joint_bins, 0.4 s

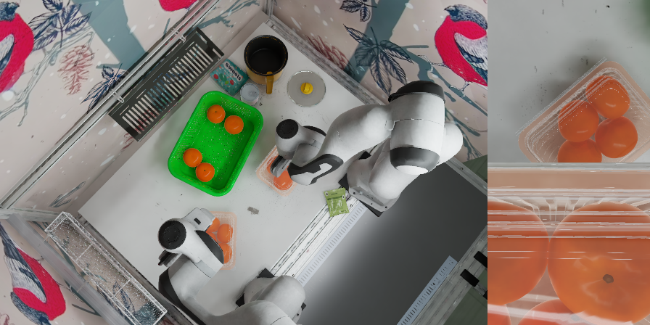R joints 12 0 19 -165 13 154 59, 262 -149 91, -21 -1 -98, 6 -100 -1, 26. L joints -1 -38 0 -159 1 118 45, 321 302 306, -5 1 -100, -1 -100 -1, 78. Camera 211 190 1523, 12 -14 -98, -74 -67 1

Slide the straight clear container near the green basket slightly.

121 129 124 118 127 134 115 92 128 128 128 128 128 128 128 255
